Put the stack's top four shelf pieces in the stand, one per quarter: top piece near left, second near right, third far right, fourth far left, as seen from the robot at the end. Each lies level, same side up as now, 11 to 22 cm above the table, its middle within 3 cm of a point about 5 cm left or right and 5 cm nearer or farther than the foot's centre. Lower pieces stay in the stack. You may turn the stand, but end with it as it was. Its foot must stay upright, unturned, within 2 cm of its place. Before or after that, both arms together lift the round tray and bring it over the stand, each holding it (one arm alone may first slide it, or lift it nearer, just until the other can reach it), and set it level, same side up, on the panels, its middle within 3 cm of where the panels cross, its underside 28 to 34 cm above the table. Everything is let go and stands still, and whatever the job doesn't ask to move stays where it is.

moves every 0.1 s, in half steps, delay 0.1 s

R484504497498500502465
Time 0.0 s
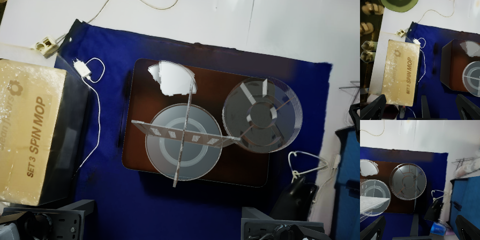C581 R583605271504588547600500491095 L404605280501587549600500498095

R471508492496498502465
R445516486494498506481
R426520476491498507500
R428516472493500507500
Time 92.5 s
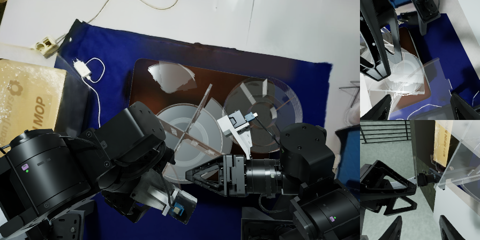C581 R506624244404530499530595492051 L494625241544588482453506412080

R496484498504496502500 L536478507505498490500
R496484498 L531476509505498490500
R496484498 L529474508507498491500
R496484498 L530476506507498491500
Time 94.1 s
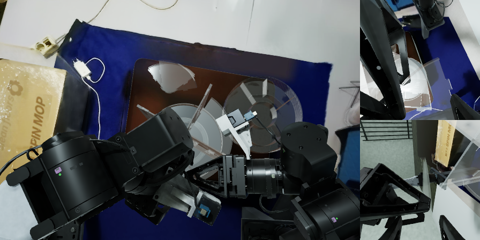C581 R505621244404529498529596495051 L501625240545588483454506412080

L511480507505500492500
L511480507505500492500
L509480507505500492500
L510478505505500490500
L508482505505500492500
L508484505505500492500
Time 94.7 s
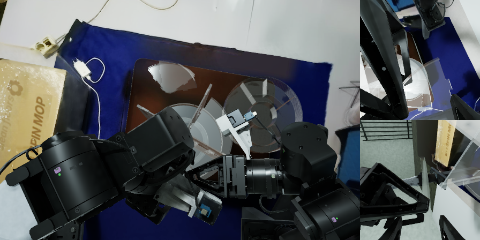C581 R505621244404529498529596494051 L502625241545588483454507412080

L508484505505500492500
L508484505505500492500
L508484505505500492500
L506484502502500494500
L506484502502500494500
L504486502502500494500
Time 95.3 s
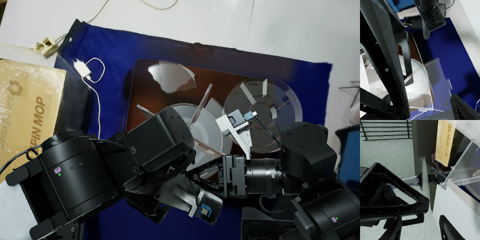C581 R505621244404529498529596494051 L502624241546587484454508412080

L504486502
L504488502
L504486502
R500500500500500500460 L504486502
R500500500500500500460 L504488502
R500500500500500500469 L504486502
R498494500504500502489 L504490502
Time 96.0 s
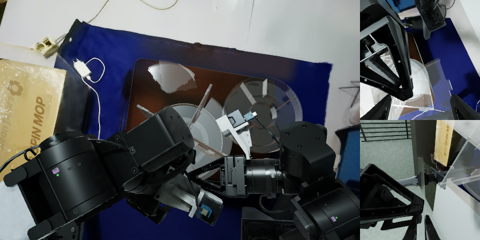C581 R506623243405530498530595492008 L502624241546587484454508412080

R498488502506498504500 L504492502
R498490502506498504500 L504492502
R498490502506500504500 L504492502
R496490500506498504498 L504492502502500496515
R498490500506498504498 L504492502502500496515
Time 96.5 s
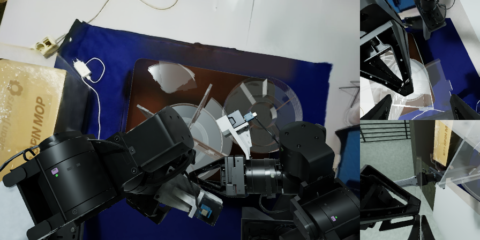C581 R506623244405530498530595492004 L502624241546587484454508412081

R498490500 L504492500502500496510
R500494498 L502494500
R500496498 L500494500
L498494500
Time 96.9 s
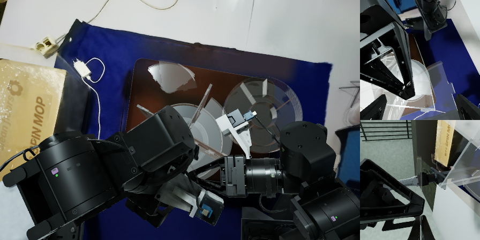C581 R505622244404529498529596494004 L503623241547587484454509412093

L490480501
L482464505
L475458506500494498470
L469460506498488500470
R511496511500506502498 L469482508494474502484
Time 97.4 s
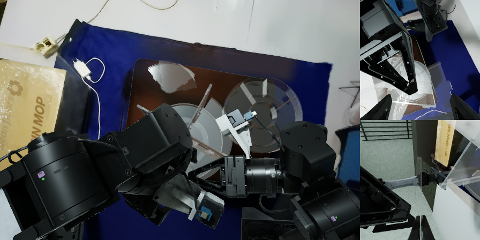C581 R505622244404529498529596494004 L503620242549586485455511412072

R522496524500510504498 L473490510494460502500
R543500544500518504498 L479498510494454500500
R556504555502522506498 L483506513496452500500
R554508550502520506498 L491508515496456500500
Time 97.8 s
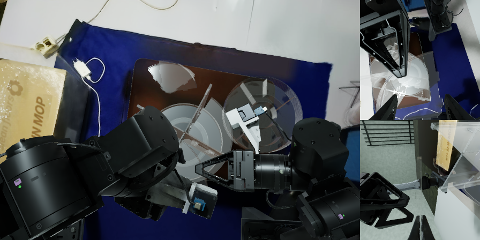C581 R510620248404526505526596494004 L499619243550586491470508405064

R552516548500518506498 L497506516498458498500
R552524550498518506498 L497504514498460498500
R558530557498520506498 L495504512498460496500
R541528537498512504498 L495500510500470496500
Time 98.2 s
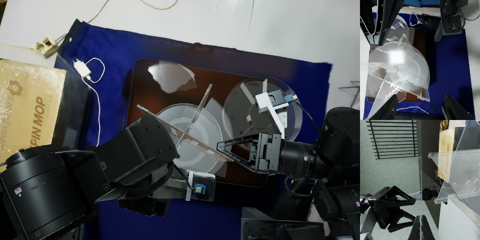C581 R519620258405523519522597493003 L499621244550587499489505401064

R541530535498512506498 L495500512500466496500
R547530540498516506498 L497502514498462496500
R547530542498516506498 L495504512498462498500
R539530535496514506498 L493506513498456498500
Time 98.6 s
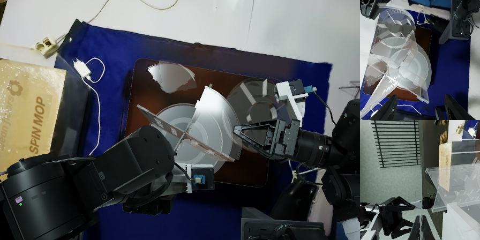C581 R527622266406520529518598492003 L499623245549587505504504400064

R528526524496510506498 L493506515498450496500
R517522513496506506498 L491508517498444496500
R508520505494502504498 L490508521498442496500
R502520500492500503498 L492518521498442496500
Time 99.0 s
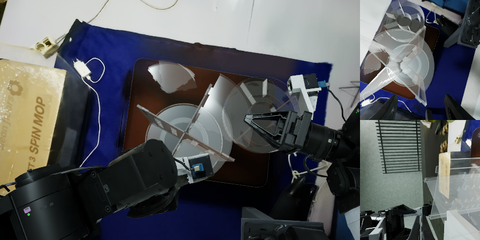C581 R532623271408518535516598493003 L498625246547587514526502403064

R500522498490500503498 L490532523498442496500
R502520498490500503498 L490554519500454496500
R502522496488500501498 L493566517502466494500
R502522496488502501498 L497562516505480492500
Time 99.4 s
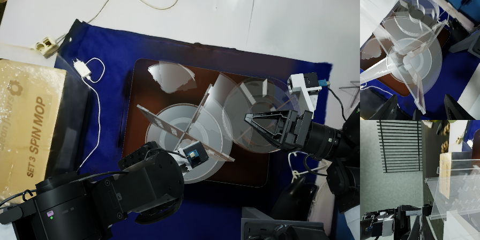C581 R532623271408517534516599495003 L497633247541589521547500412064

R502522496488502501498 L503550514507488491500
R502520498490502501498 L507518515509494489468
R502520498490502501498 L507496515509496489468
R502520498490502501498 L501484516509502491484
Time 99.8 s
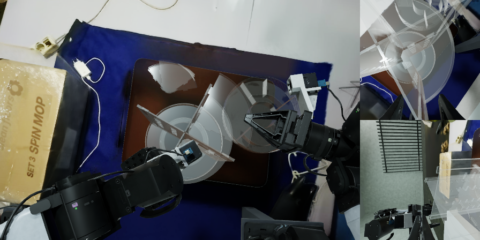C581 R532623271408517534516599494003 L496643248539589523552499414040

R502520498490502501498 L493484515507508493500
R502520498490502501498 L481490517504516496500
R502520498490502501498 L472494522502524500500
R502518498492502501498 L464498527502534502500
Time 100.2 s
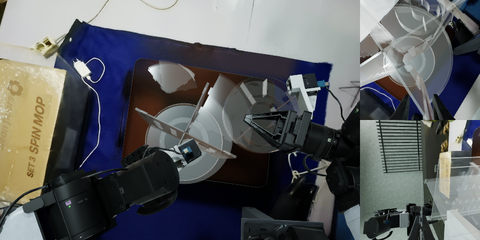C581 R532624271408517534516598493003 L496642249543587523549499413032

R502510498 L462500529502542504500
R500504500 L459500531502552506494
L459500531501558508494
L469498536499564508492
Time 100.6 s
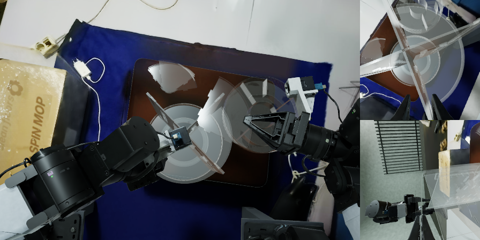C581 R532625270408518534515598489003 L491642256545588516534499406029

L479498538499568508495
L487502537498568506493
L489502531498566506495
L494502526498562506493
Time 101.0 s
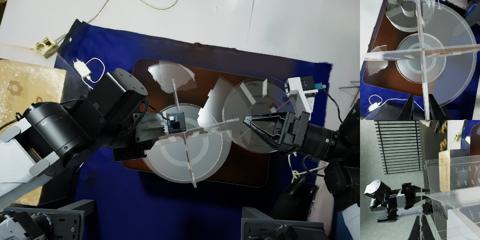C581 R532625270408518534515598489003 L488641266544589504508500400019

L496500520498558506495
L497502514496550506494
L495502510494544504500
L494504504494536504500
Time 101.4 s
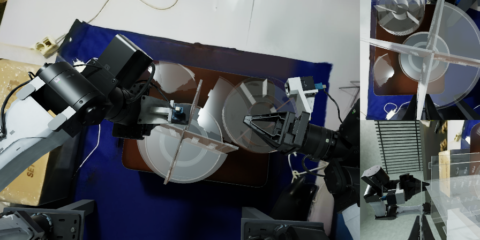C581 R532625270408517534515598489003 L490641273542590495483502401012

L492504499494530504500
L490504497494522504500
L490504497492516503500
L490504495492510503500
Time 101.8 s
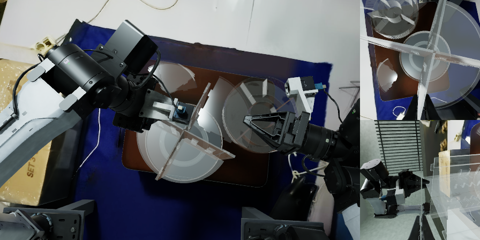C581 R532625270408518534515598489003 L490641275540591490470503405011

L491504491492506501500
L491504491492504501500
L491502491492502501500
L491502491492502501540
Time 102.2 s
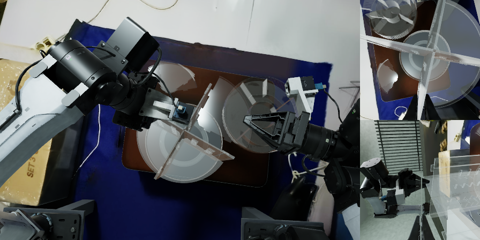C581 R532625271408518534515598489003 L490641275540591489468502405011

L491502491492502501540
L493502491492502501525
L493502491492502499500
L493502493492502499500
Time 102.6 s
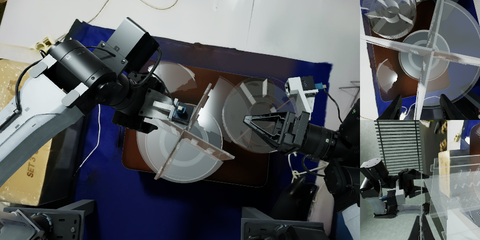C581 R532625271408518534515598489003 L490641275539591489468502405053

L493502493492502499500
L493502493492500499500
L493502493492500499500
L469500506492500499540
L446500518492500501540
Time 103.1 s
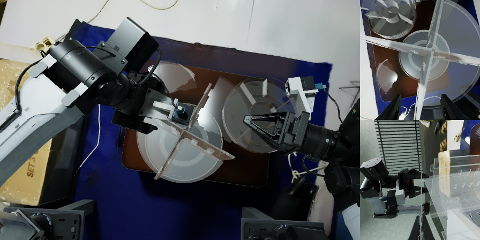C581 R532625271408518534515598489003 L490641275539591488467502405064

L424498528492502501520
L415498529492504501500
L418496526492506499500
L429498534494506500500
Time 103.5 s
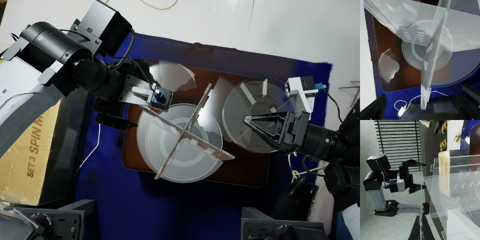C581 R532625271408518534515598489003 L479641282539592490470502405093

L438506543494506500500
L462508527492506499500
L483522533492504503500
L501528538494502506500
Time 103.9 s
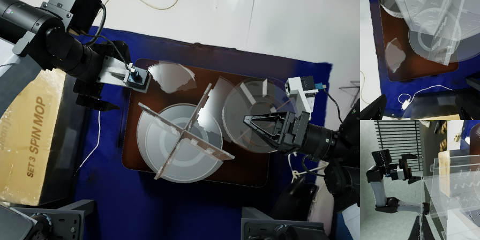C581 R532625271408518534515598489003 L470641291539592492471503404093

L507528543496500504500
L508534547495498508500
L512536555497496510500
L517538568501492510500
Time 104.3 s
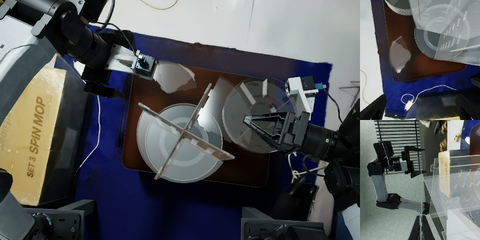C581 R532625271408518534515598489003 L473645300538592492471504404093

L507534541497494510500
L505540537495492512500
L511540543495492510500
L519548558497490512500
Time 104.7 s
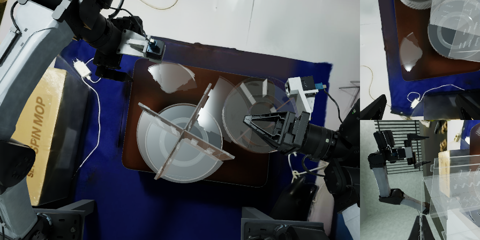C581 R532625271408518534515598489003 L476650311536593497474507404093

L510546531493492511500
L513558513491494511500
L518564503489494511500
L531572517493494509500
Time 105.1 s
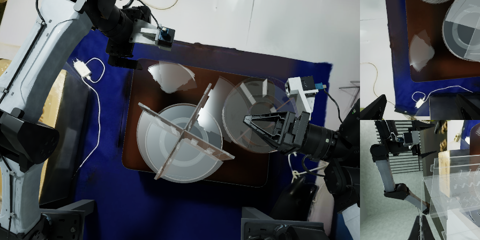C581 R532625271408518534515598489003 L480656319533594500477509403093

L537588511493494507500
L534594499491496507500
L535594491491496507500
L524570496494496506500
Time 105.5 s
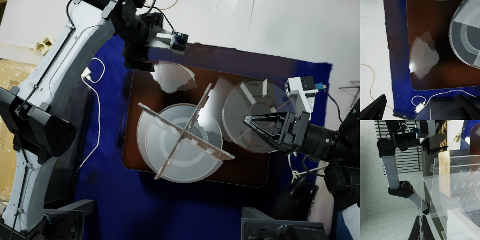C581 R532625271408518534515598489003 L487666321531595500477507403093

L525578492494496506500
L525586488494496506500
L529594488494498506500
L525580488494498504500
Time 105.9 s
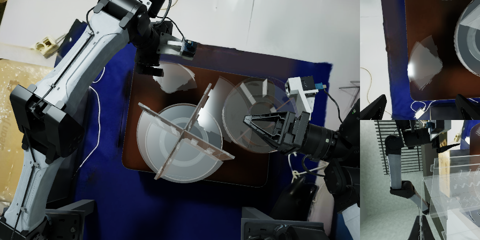C581 R532625271408518534515598489003 L492675320531595500478507403093

L523576490494498504500
L517566491496498504500
L515562491496498504500
L511562489494498506500
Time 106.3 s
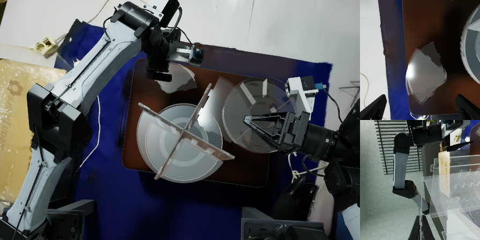C581 R532625271408518534515598489003 L497683320531595500478507403093

L507558485492498505500
L503552486492498505500
L499536490494498506500
L501530492496498504500
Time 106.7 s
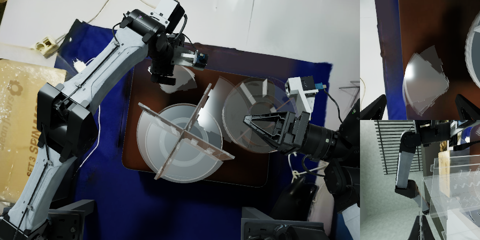C581 R532625271408518534515598489003 L499689319530595499478506403093

L503532492496498504500
L505534490
L503540488494498506500
L499538488494500506500
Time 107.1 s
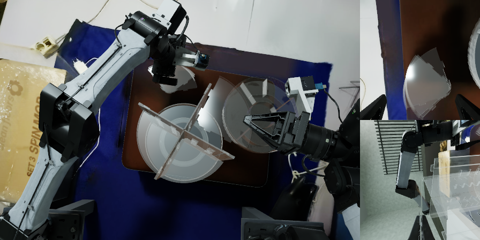C581 R532625271408518534515598489003 L500690319531595500478507403093

L497532490494500506500
L495522492496500504500
L496516494
L495516492
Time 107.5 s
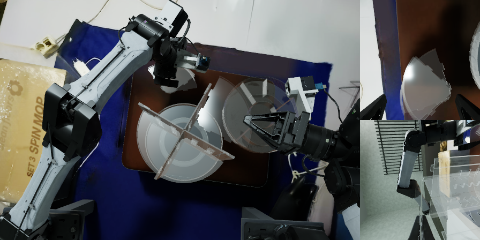C581 R532625271408518534515598489003 L501693319530595499478506403093

L493516489496498504500
L493516489494498506500
L491514487494500506500
L493512489494500506500
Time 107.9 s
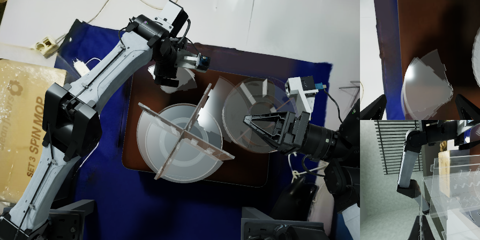C581 R532625271408518534515598489003 L501693320531595500479507403093

L491514487494500506500
L491516487494500506500
L491518485494500506500
L491518485494500506500
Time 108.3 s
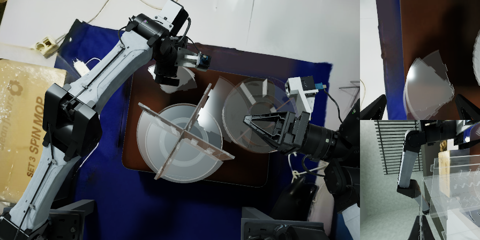C581 R532625271408518534515598489003 L501693320531595501479508403093

L491518485494500506500
L489520483492500505500
L489520483492500505500
L489518485494500506500
L491518485494500506500
L491518485494500506500
L493514487494500506500
L493514487494500504500
L493514489494500504500
L493514489496500504500
L493514489496500504500
L493514489494500504500
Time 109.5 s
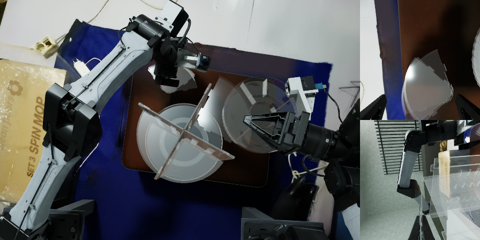C581 R532625271408518534515598489003 L501693319530595500479507403093

L493510489496500504500
L495508492
L494508494
R500516498 L497520490
R500532496500502500498 L501532488
R498556494500506500498 L503550486
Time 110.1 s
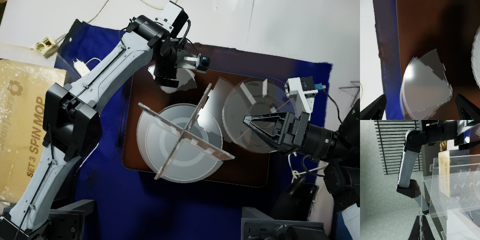C581 R532627270408518534515598489003 L501694319530595499479506403093

R498570494502508502498 L507564485
R496570500506508502498 L505568486
R493556507510506501498 L503564488
R493540515512504501498 L499552490
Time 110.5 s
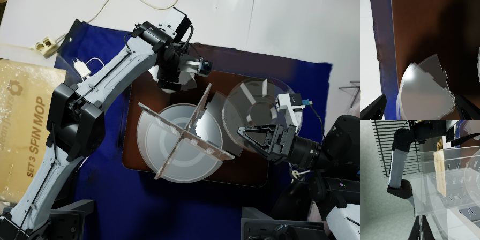C581 R531640267409518536513598485003 L503700318530595500478507403093

R493528515512502499498 L497544492
R493522513510502501498 L499538492
R491518509508502501498 L499538490
R489514507506502500498 L497534488
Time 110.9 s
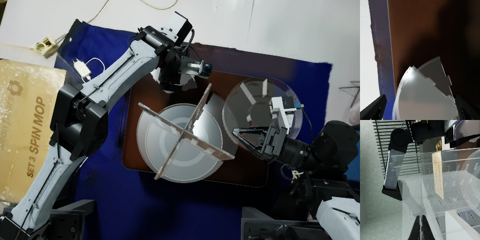C581 R530647267409517537513598487003 L504703318530595500478507403093

R489510507506502500498 L495530488496498504500
R489508507 L493526489496498504500
R490510505 L491524489496498504500
R490512505 L493518491
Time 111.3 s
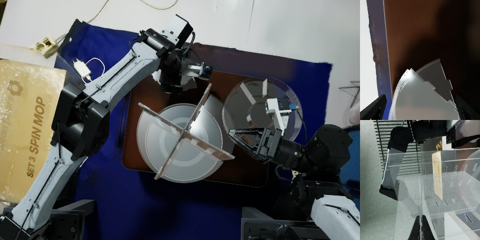C581 R529649267409516538513599489003 L504705318530595500479507403093

R490510503 L493516491
R492508503 L493512491
R494504502 L493512491
R496502502 L494510494
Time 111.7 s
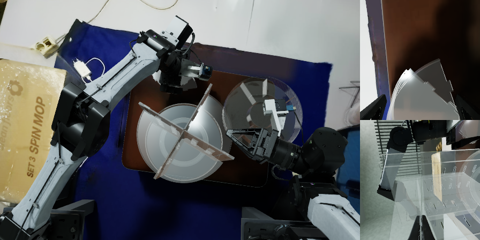C581 R528651267409516539513599490003 L503706317530595499479506402093

R496502502 L496506496
R496502502 L496506496
R496502502 L496504496
R496504502 L496504496
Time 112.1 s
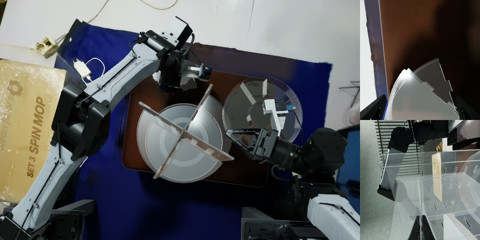C581 R528650267409516539513599491003 L503707317530595499479506402093

R496504502 L496506496
R496504502 L496504496
R498504502 L496506496
R498504502 L496506496
R498504502 L496504496
R496504502 L496506496
R498504502 L496506496
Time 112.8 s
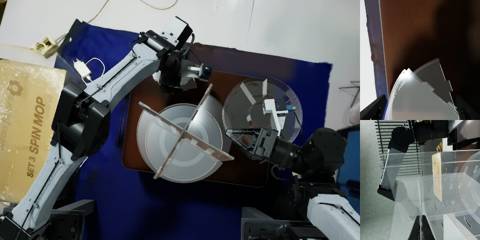C581 R528650267409516539513599491003 L503707317530595499479506402093

R498502502 L496504496
L496504496
L496506496
L496504496
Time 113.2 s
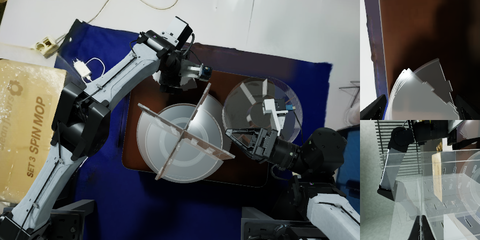C581 R528651267409516539513599490003 L503707317530595499479506402093

L496506496
L496504496
L496506496
L496504496
L496506496
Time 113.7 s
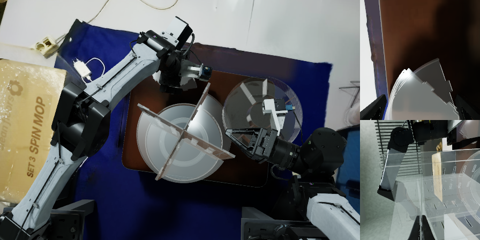C581 R527651268409516539513599490003 L503707317530595499479506402093

L496506496
L496506496
L496506496
L496504496
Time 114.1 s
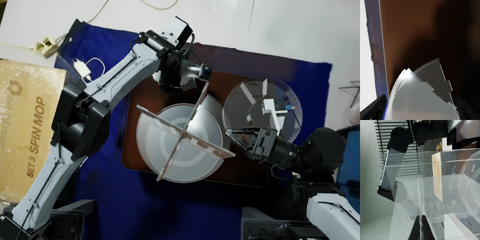C581 R527651268409516539513599489003 L503707317530595499479506402093

L496504496
L496504496
L496504496
L496506496
L496504496
L498504496
R500500500500500500524 L498504496498500502481
R500500500500500500524 L498504496498500502481
R500500500500500500516 L498504498498500500490
L498504498498500500493
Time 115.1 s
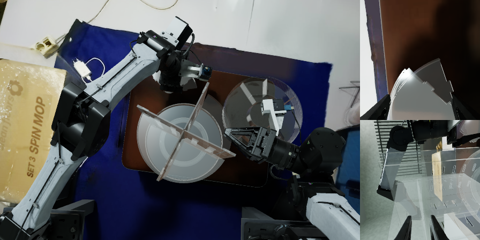C581 R527651267409516538513599489026 L503707317530596499479506402082

L498504498498500500493
L498504498498500500493
R504500502500500500540 L498504498
R504500502500500500540 L498504498
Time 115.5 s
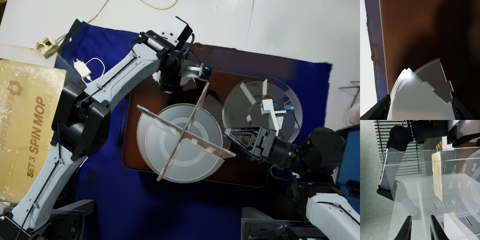C581 R527651267409516538513599489036 L503707317530596499479506402082

R504500502500500500534 L498504498
R502498502502500498514 L498504498
R502498502502500498507 L498504498
R502496502 L498504498
